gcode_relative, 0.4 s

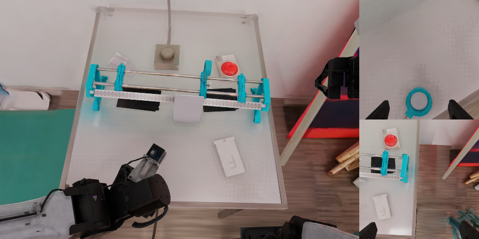R 274 -355 306, 47 1 -88, 0 -100 -1, 95. L 151 25 59, 47 -28 -84, -55 -84 -3, 68. Camera 11 -17 701, 43 -6 -90, -3 -100 5

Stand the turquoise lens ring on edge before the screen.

T2 G91 G1 X-8.1 Y6.5 Z-1.3 A0.9 B2.4 C-1.1 S67.7
